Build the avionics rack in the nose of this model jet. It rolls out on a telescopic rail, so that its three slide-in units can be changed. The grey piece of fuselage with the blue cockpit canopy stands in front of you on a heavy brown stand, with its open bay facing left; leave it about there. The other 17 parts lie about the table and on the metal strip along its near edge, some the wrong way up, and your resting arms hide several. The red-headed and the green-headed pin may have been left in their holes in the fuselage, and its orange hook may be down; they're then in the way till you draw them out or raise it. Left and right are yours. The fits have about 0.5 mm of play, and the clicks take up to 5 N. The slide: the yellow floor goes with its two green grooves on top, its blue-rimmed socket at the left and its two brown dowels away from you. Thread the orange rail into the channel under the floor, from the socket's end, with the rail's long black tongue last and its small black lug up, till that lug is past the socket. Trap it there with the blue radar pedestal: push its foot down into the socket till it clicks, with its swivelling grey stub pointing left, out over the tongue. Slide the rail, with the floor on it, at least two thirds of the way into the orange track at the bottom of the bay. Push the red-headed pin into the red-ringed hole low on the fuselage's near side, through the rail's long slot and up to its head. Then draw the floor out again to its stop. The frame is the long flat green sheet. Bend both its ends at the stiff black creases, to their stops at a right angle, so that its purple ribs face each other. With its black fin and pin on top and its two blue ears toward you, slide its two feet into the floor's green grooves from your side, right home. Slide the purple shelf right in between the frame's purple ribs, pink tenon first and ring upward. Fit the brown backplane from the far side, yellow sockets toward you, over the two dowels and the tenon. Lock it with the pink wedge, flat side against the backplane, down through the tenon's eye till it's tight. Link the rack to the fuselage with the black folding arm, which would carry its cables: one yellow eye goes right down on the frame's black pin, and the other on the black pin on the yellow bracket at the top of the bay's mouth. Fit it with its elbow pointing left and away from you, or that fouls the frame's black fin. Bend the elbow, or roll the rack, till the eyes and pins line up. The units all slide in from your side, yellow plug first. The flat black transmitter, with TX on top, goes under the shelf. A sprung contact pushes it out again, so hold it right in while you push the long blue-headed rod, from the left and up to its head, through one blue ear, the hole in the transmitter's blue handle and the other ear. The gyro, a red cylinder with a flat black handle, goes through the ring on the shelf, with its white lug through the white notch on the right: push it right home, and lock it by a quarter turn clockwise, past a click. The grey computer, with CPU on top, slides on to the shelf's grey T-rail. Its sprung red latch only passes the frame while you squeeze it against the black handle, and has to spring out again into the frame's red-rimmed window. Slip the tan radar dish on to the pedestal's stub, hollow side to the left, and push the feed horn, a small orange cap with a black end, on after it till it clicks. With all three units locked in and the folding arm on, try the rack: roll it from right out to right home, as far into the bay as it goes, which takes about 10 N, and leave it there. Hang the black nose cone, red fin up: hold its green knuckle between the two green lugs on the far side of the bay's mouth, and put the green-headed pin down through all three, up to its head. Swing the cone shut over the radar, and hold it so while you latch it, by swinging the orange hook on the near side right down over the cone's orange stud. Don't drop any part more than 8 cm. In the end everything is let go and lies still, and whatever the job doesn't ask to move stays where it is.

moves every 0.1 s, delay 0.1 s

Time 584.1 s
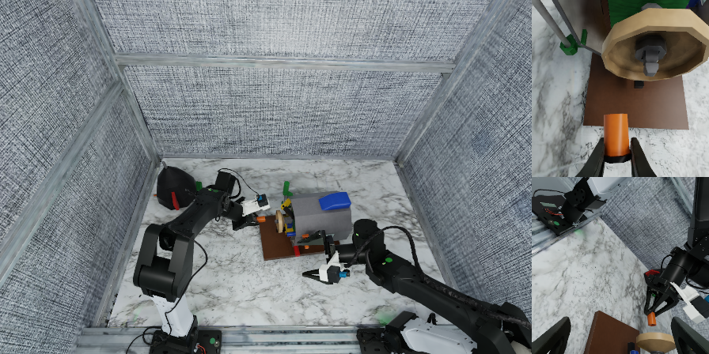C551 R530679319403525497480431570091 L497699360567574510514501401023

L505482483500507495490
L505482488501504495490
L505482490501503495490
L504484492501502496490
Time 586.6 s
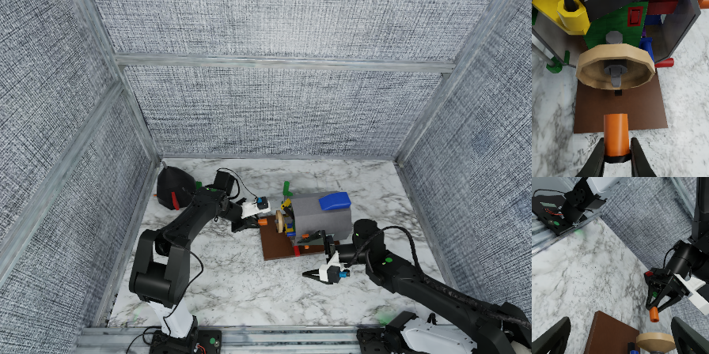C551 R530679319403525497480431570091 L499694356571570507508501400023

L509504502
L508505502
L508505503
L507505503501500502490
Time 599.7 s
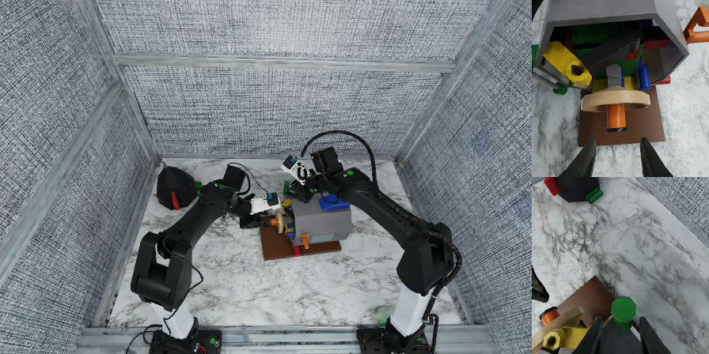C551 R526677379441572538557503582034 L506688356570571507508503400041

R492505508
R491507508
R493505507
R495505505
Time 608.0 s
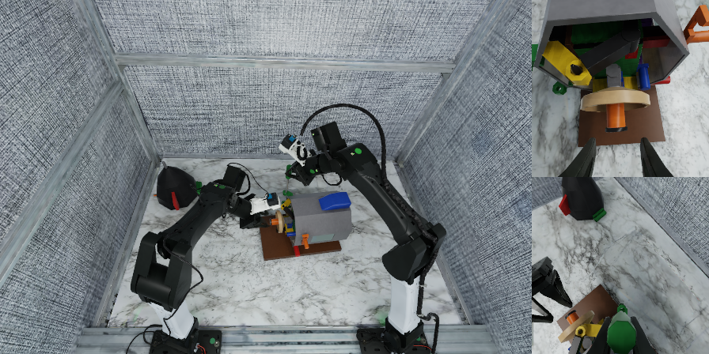C551 R523657380441572537556503583018 L506688356570571507508503400041

R498487503503501502500
R498487504503501503500
R498486505504501503500
R498485505504501503500
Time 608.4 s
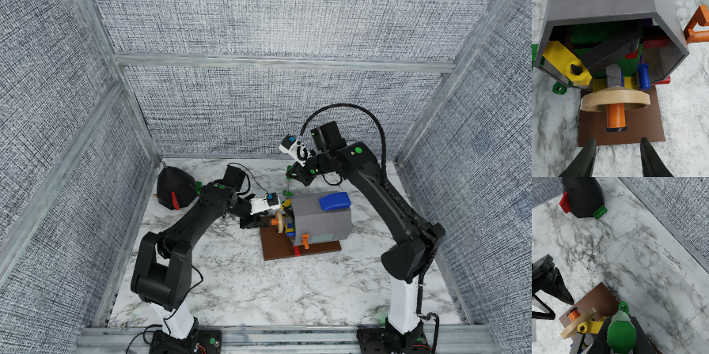C551 R523657380442573536556504583018 L506688356570571507508503400041

R497486505504501503500
R498490504503501503500
R499496503
R499497502
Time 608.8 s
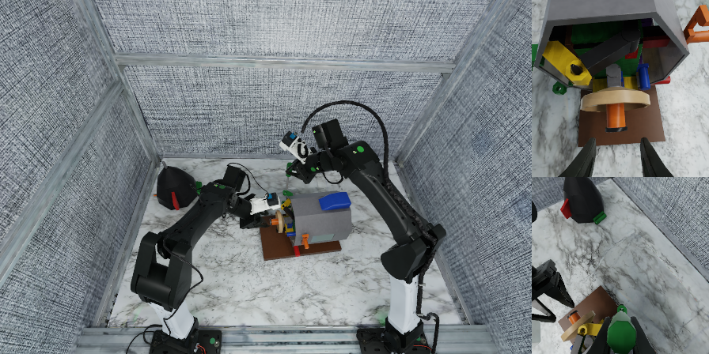C551 R523655380441571538556502583018 L506688356570571507508503400041

R499498501
hold
hold
hold
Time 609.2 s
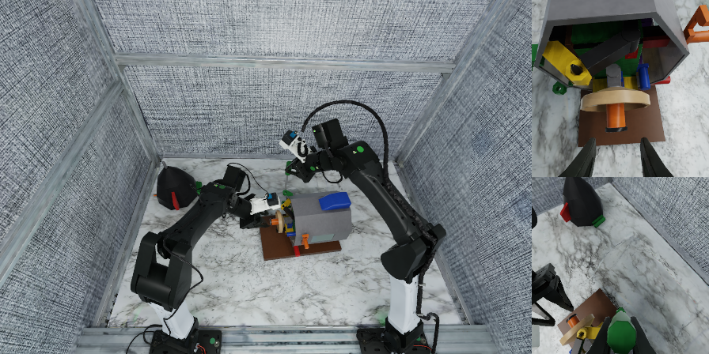C551 R522654381440570539557502582018 L506688356570571507508503400041

hold
R501498498
R500497498
R500496498
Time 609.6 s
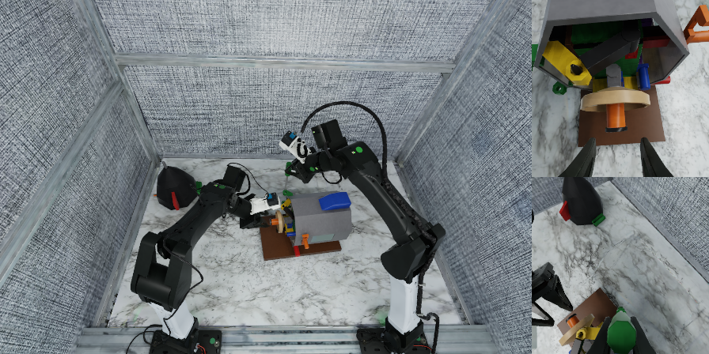C551 R522655381441570539557503582018 L506688356570571507508503400041

R501494498
R501494499
R501495499
R500495498
R500495498
R500496499
R500498500
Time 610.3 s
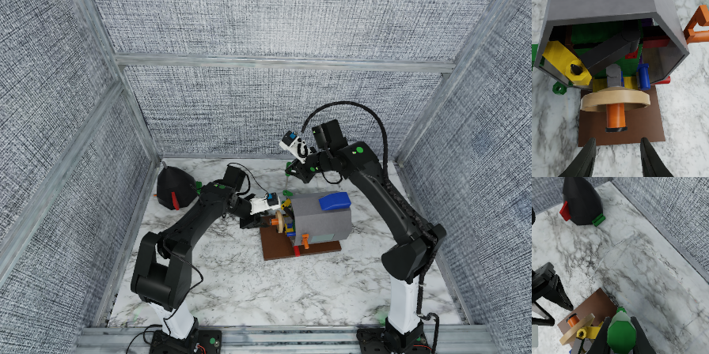C551 R523655381440570539557502582018 L506688356570571507508503400041

R500500500500500500490
hold
hold
hold
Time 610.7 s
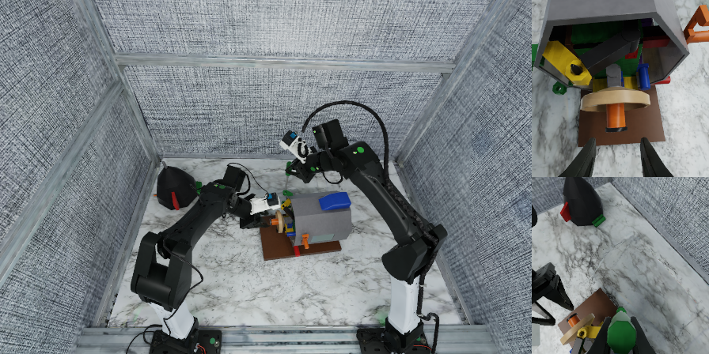C551 R523654381440570539557502582018 L506688356570571507508503400041

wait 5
L475495500499486501500
L449491499498471502500
L428484499498459502500
L423471503501454502500
L426472507502453502500
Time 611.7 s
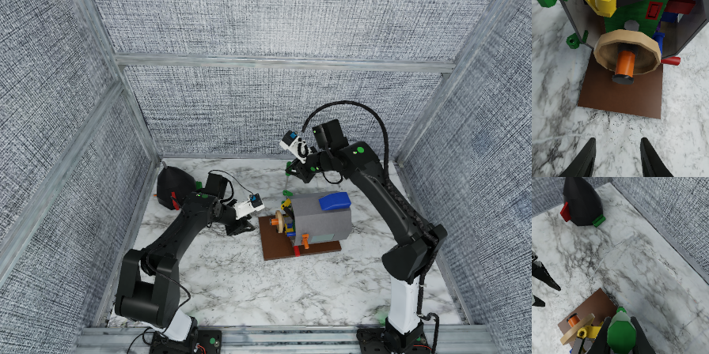C551 R523654381440570539557502582018 L486687353561574526540499408041

L426482508500453502500
L426493509499452500500
L425497510500452500500
L426500514502451499496
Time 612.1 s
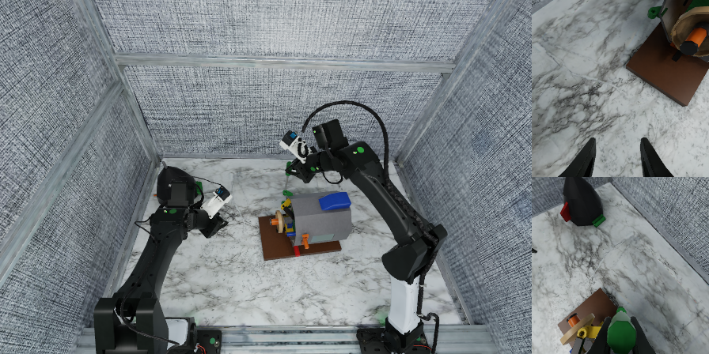C551 R523654381440570539557502582018 L466685353544576547574498433041

L427500518505451498500
L427503521507451497500
L426503523509451497500
L426506530511452498500
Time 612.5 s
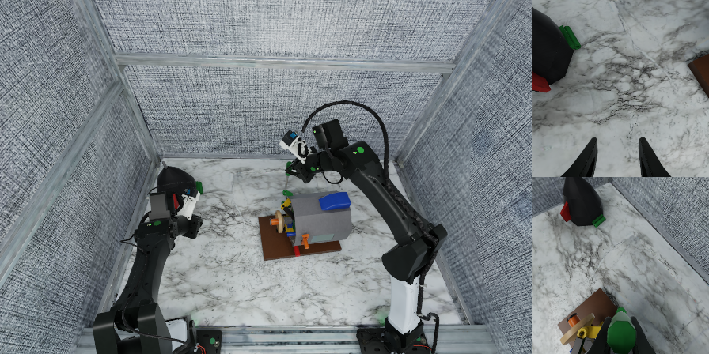C551 R523654381440570539557502582018 L444691355518578560597496476038

L426509536511453499500
L441523550510465500500
L455530560509476501500
L470524559510486502500
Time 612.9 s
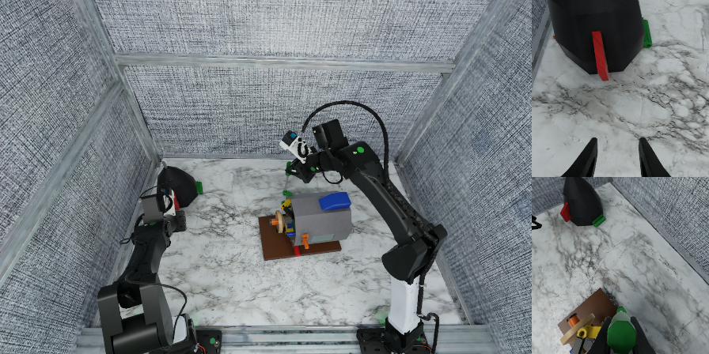C551 R523654381440570539557502582018 L426705364494578562598493519038

L477509557512492504500
L484484546515495505500
L487472536515496505500
L491472523512497504500
